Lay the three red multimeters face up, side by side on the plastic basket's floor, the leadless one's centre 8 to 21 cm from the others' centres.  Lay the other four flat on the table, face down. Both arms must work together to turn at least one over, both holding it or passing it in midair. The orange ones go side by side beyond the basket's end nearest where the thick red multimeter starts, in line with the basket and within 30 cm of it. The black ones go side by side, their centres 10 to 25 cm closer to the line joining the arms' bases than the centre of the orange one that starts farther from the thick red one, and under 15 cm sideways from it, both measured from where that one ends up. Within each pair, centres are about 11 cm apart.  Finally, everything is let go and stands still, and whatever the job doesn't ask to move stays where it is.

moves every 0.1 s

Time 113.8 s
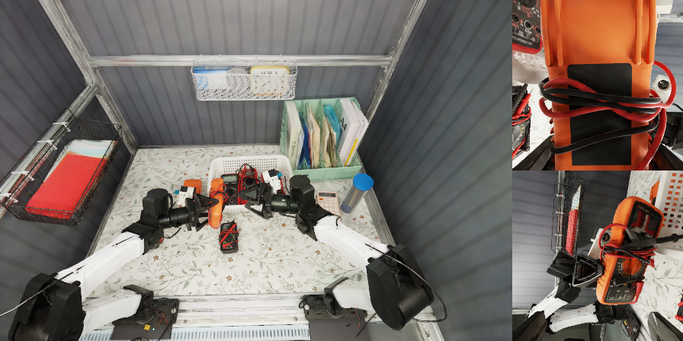C551 R486661347404518521521597513087 L461676349586533540529406516074

R496557485490504466500 L470484509513508518490
R498558484491505465500 L470487509511509519490
R500557483492505464500 L469492512510509520490
R502558483492505463500 L468497512509509521490
R503558483492505462500 L466500512508508522490
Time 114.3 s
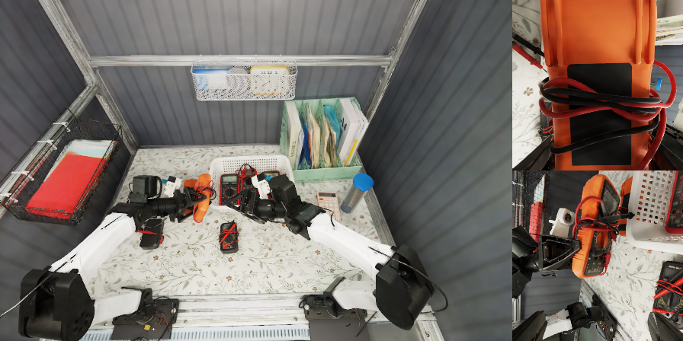C551 R480666343413542527547587515087 L448678355575554538553417513074

R505561484492505462500 L464500514507508523490
R507563483492505461500 L464499516507507523490
R510562482492505460500 L464500517507507523490
R511559482493505460500 L464501517507507523490
R512557482495505460500 L463502518506506523490
